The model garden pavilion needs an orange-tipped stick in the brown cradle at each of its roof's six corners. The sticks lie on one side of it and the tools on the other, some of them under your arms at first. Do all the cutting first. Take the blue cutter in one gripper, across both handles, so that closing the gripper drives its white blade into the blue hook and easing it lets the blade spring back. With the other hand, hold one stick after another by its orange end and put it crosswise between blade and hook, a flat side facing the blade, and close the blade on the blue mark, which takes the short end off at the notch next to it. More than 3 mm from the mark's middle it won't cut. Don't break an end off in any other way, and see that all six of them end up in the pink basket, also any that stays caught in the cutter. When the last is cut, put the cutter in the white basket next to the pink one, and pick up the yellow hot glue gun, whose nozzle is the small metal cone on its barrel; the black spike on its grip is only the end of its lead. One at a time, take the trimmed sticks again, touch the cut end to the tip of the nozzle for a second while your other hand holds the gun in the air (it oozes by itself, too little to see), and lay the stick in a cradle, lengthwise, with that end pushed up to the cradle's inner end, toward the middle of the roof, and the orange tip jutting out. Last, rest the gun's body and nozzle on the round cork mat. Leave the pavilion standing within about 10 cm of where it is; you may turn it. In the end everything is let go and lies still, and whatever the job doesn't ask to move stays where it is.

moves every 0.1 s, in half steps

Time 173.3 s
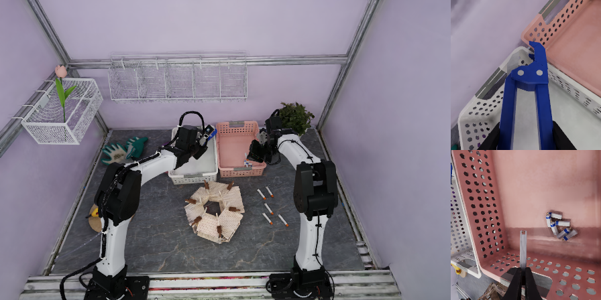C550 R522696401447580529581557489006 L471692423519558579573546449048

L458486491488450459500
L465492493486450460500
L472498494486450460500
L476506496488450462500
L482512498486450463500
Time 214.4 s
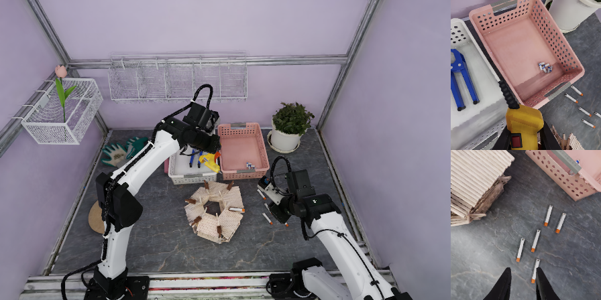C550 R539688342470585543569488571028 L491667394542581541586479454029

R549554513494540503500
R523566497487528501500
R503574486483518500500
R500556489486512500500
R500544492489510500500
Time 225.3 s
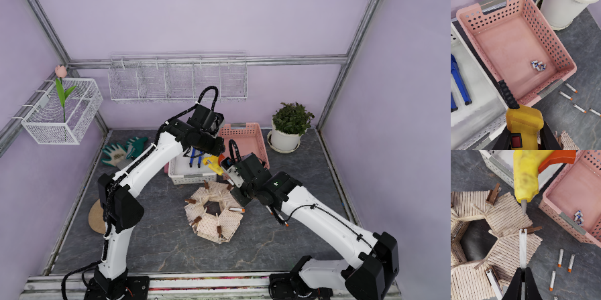C550 R508674351468581550573488567006 L495666391543581540584479451029

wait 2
L504500496500502500490
L510500493
L510500493
L513500490500504500490
L513500490
L511500492
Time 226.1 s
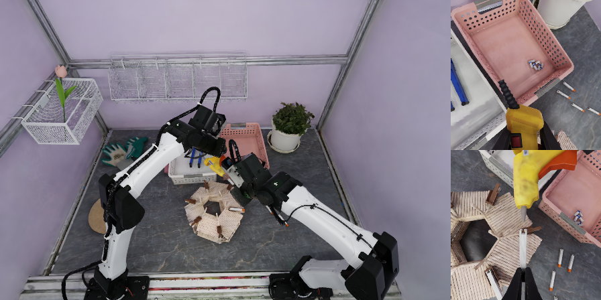C550 R508674351468581550573488567006 L497666390544581539584479449029

L511500492500504500490
L510500493
L507500493
L509500494
L509500494
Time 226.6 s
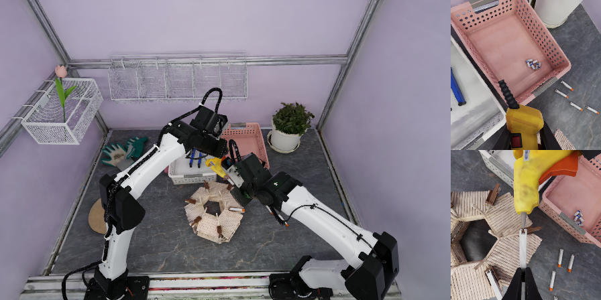C550 R508674351468581550573488567006 L498666388544581539583479448029

L506500494
L503500497
L504500496
L504500496
L503500497
L504500496
L504500496
L503500497
L503500497
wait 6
R500500489499504501495 L500498500
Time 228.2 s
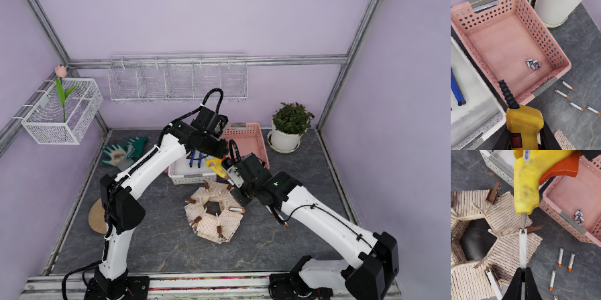C550 R508674351469581549573488567006 L499667388544581539583480448029

R502500476496510504495 L499498501
R485496462490524507495 L494498506
R472492452484534510495 L489498511500498500490
R466490449479546510495 L479498518
R473496456474556508495 L472498525501492501490
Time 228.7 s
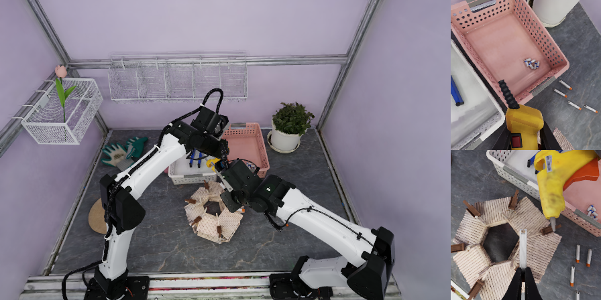C550 R499670344467581548581498559006 L499666388545581538583478448029

R481510455473560504495 L463500531501490501490
R485514453473562504495 L454500539501488501490
R486514452473562504495 L446500545501486501490
R488512456475564503495 L442498546501486501490
R486512457475562503495 L440498545501486501490
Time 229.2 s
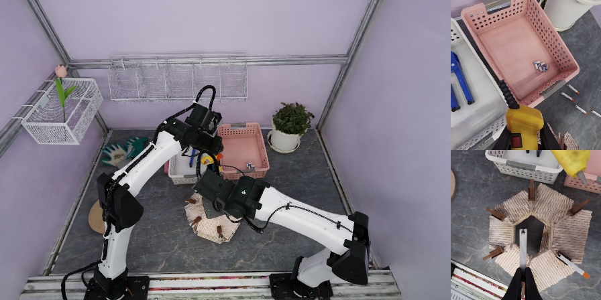C550 R487670334474586543594513531006 L493667393543581540585478453029

R486512457476562501495 L440498545501486501490
R486514457476562501495 L437498545501484501490
R486512457477562500495 L435500545501484501490
R486514457477560500495 L433500543501484501490
R488516456476560498495 L433500543501484501490
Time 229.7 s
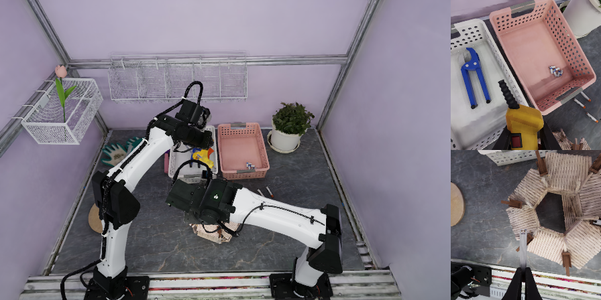C550 R477669326478590537597524501006 L484667399539581543589478460029

R488518456476558498495 L435496542501484501490
R486518455475558497495 L435494539503486500490
R485520453475556497495 L436494538503486500490
R486522455472556497495 L438496536503486503490
R499530470472554497495 L440494533504486501490
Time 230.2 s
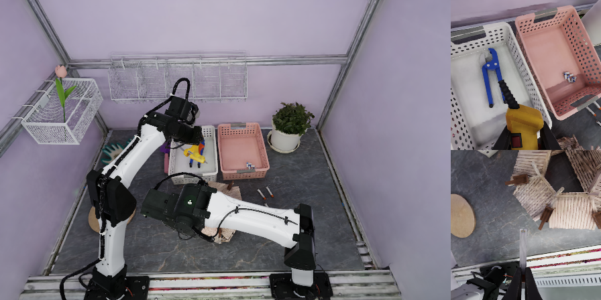C550 R465669318480593530588530464006 L473667406535581546592478468029

R511534489472554497495 L443494531504488501490
R528542509473552496495 L446494528504488501490
R532542521477546494495 L452492525504490501490
R537538526482536493495 L462488521504492501490
R532546519485524487495 L467488518504492501490
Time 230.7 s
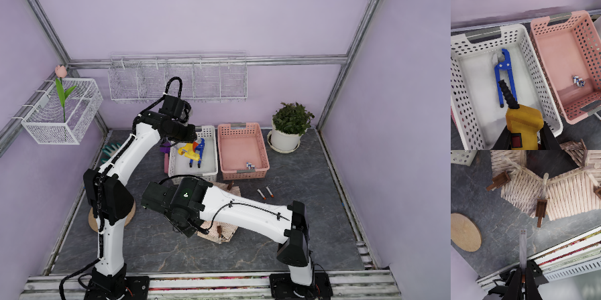C550 R464672321481596523573529438006 L467668409533582548594478473029

R528548509487516484495 L470488515504494501490
R524548504489512483495 L469488517504494501490
R525546503490510482495 L470488515504494501490
R528544503492506480495 L472488514504494501490
R530544502493504479495 L474486514504494501490
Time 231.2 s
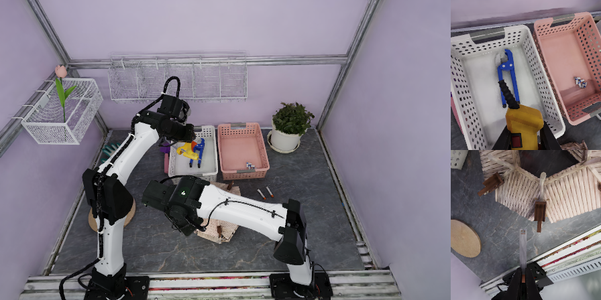C550 R463676322482596520570527434006 L465668409532582548594478474029

R530546499492504477495 L476488513504494501490
R530548499493504476495 L474486514504494501490
R531542500493504479495 L474488514504496501490
R533532499494502480495 L476488513504496501490
R533526499494502483495 L476488513504496501490
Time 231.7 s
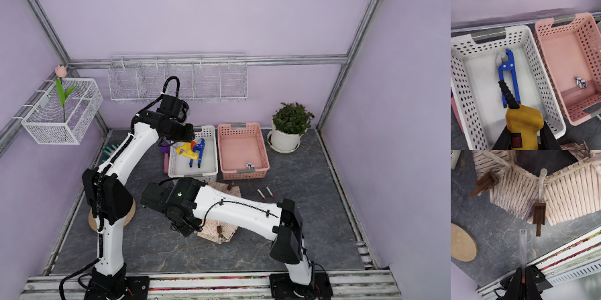C550 R463679322485597519570524433006 L465668410532582548594478474029

R534526500496502482495 L479488513504496501490
R534526500496502482495 L482488510
R534526500496502482495 L489488508
R533524499494502483495 L496488504
R525518497497502486495 L500488503
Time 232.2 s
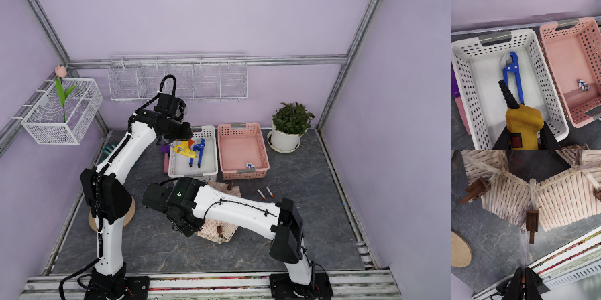C550 R465681322489598518571520432006 L462667411531581549595478476029

R517510497499500490495 L500494500
R509502497
R503498500
R501498501
hold
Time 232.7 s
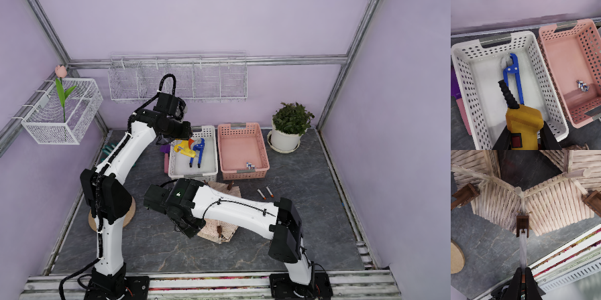C550 R467682322494598516571516432006 L462666411531581550595479475029

R497496503
R497496503
R497496503
R497496503
R497496503
R497496503
R497498500
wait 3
R500506500499500499495
R500512500499500496495
